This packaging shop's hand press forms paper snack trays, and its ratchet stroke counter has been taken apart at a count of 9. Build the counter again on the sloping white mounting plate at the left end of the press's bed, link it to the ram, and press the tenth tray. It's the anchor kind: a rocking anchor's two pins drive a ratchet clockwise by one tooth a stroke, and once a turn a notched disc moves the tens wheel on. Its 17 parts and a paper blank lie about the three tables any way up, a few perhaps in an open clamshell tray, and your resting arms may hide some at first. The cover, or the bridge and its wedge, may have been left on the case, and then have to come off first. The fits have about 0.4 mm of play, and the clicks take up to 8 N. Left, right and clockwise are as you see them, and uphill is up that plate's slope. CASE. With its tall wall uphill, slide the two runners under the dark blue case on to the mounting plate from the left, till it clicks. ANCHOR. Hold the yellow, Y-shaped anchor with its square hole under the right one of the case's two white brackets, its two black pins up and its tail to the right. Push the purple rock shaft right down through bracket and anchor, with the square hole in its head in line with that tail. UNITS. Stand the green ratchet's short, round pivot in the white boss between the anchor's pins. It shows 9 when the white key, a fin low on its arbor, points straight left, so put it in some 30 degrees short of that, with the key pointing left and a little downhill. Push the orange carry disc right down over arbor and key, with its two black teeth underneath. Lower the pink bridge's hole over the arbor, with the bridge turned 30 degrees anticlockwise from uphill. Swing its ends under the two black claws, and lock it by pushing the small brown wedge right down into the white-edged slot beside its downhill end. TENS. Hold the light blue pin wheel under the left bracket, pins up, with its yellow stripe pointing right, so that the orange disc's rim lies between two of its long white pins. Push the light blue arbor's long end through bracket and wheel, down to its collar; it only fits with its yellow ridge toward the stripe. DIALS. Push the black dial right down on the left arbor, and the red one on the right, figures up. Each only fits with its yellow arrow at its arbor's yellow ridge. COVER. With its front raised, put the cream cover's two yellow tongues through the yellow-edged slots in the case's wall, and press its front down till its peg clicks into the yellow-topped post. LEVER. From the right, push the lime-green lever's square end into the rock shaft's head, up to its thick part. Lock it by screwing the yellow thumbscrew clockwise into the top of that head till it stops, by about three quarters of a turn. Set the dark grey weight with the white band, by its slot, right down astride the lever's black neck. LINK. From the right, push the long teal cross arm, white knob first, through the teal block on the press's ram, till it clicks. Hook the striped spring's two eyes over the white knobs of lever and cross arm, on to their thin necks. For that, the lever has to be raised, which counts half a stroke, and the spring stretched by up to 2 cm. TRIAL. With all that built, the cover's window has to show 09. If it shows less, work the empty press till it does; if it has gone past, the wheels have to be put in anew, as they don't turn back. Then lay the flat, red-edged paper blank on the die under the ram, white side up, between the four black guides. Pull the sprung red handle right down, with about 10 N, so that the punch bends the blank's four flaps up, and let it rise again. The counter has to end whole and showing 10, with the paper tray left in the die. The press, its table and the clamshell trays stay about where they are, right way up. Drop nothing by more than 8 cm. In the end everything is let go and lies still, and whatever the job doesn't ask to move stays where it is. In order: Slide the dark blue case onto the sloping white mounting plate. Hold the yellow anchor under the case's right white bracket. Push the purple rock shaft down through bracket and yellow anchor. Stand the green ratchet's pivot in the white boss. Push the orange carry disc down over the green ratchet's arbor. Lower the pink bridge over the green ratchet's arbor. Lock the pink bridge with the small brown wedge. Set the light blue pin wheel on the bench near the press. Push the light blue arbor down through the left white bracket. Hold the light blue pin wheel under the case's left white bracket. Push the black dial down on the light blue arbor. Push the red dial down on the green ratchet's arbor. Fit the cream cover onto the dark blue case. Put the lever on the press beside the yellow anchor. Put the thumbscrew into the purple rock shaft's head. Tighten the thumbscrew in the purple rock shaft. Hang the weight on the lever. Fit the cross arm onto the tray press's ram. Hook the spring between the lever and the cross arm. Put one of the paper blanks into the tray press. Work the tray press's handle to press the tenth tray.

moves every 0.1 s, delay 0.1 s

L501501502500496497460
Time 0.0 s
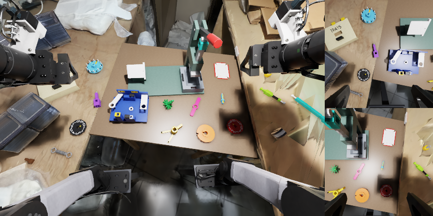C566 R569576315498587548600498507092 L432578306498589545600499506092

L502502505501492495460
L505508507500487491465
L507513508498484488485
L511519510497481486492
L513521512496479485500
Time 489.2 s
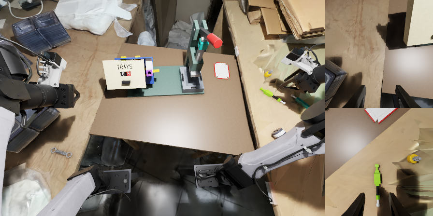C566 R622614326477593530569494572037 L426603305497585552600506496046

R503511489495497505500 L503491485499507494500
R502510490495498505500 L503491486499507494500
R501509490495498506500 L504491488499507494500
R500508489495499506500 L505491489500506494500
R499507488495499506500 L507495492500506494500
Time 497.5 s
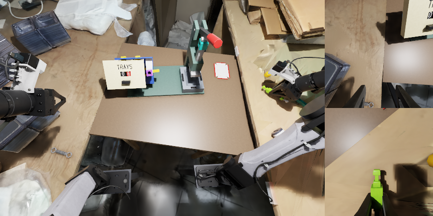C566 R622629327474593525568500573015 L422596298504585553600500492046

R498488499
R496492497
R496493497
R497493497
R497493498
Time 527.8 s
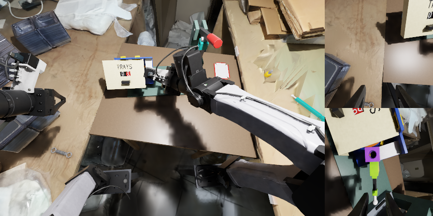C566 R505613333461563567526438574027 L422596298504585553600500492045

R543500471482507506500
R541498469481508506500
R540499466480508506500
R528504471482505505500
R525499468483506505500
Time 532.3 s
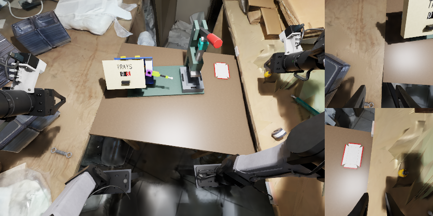C566 R609608344503581559600495501027 L422596298504585553600500492045

R526504509502504503500
R525504508502504503500
R524505506502504503500
R523505505502504503500
R522505505502503503500
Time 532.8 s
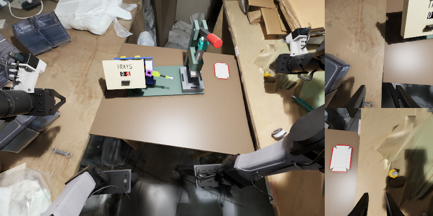C566 R618611346506581559600496495027 L422596298504585553600500492045

R521504505502503503500
R516501505502501503500
R514501505502501503500
R513501505502501503500
R511501505502501503500
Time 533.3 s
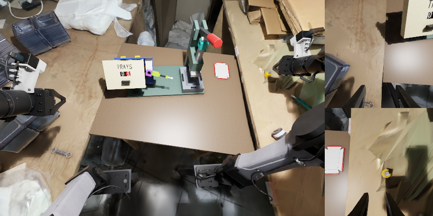C566 R623613346508581558600497491027 L422596298504585553600500492045

R512502504502501503500
R512502504502501503500
R513502503502501503500
R512502503502500503500
R510501503
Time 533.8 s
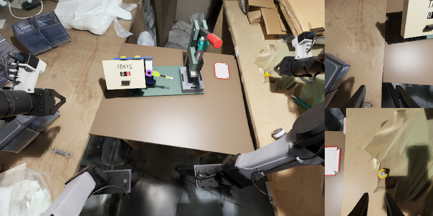C566 R625615346509581558599497488027 L422596298504585553600500492045

R507501503501499503500
R506500503
R505500503
R505500503
R505500503
R505500503501499503500
R505500503
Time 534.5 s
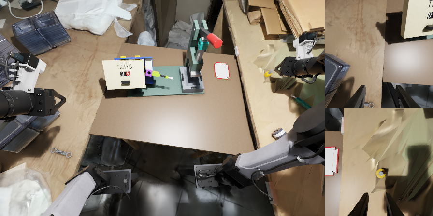C566 R626615346509581558599498488027 L422596298504585553600500492045

R503501501
R499502499
R497502498
R497502498
R498502498
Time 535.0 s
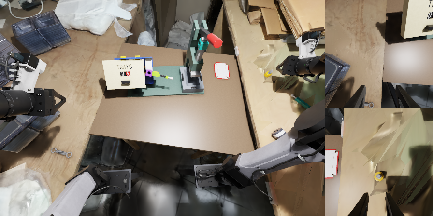C566 R628615347508580560599500488027 L422596298504585553600500492045

R498502498
R499502498
R499501499
R500501499
hold
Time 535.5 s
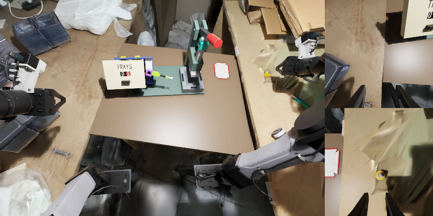C566 R627615347506580559599501488027 L422596298504585553600500492045

hold
R503501503501499498500
R505501506502499497500
R506507510502499497500
R508511513503500497500
R510513514504500497500
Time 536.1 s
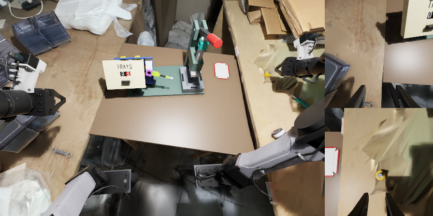C566 R628617347506581558599501489027 L422596298504585553600500492045

R510514514504501497500
R508515514503501497500
R507516513502501497500
R505516512
R504515511
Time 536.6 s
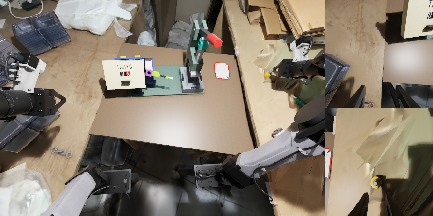C566 R630622350507580559599500489027 L422596298504585553600500492045

R503510509
R502509509
R500510509501501499500
R500511508
R499511508
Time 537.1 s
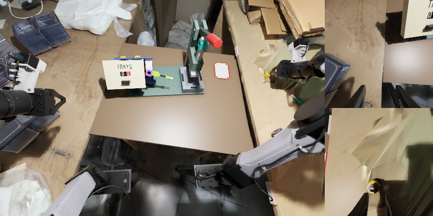C566 R632625352507580559599500489027 L422596298504585553600500492045

R499508509
R497506509501500499500
R496507508
R496506507
R497504507
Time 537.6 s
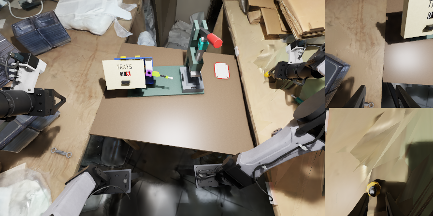C566 R631628352506581558599501489027 L422596298504585553600500492045

R497503506
R498503506
R498503506
R498503506
R498504505
R498505502
R500505499
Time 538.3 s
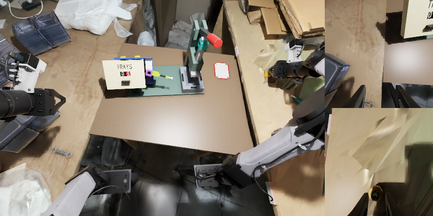C566 R630627354506580560600500490027 L422596298504585553600500492045

R501504498
R501502498
R501501499
hold
hold
